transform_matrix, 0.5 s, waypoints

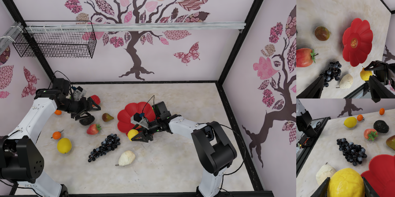R 279 8 123, -14 90 -41, 98 7 -17, 51. L 372 204 194, 28 -59 -76, 8 -77 63, 73. Camera -124 -58 889, 64 -1 -77, -2 -100 0
right matrix: 0.127 0.982 -0.136 0.279 0.428 0.070 0.901 0.008 0.895 -0.173 -0.412 0.123; gripper: 0.051
left matrix: 0.956 0.076 0.283 0.372 0.236 -0.774 -0.588 0.204 0.174 0.629 -0.758 0.194; gripper: 0.073

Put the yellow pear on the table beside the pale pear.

right matrix: 0.031 0.961 -0.274 0.222 0.629 0.195 0.753 -0.032 0.777 -0.196 -0.598 0.096; gripper: 0.026
left matrix: 0.902 -0.055 0.429 0.394 0.149 -0.893 -0.426 0.292 0.406 0.448 -0.797 0.167
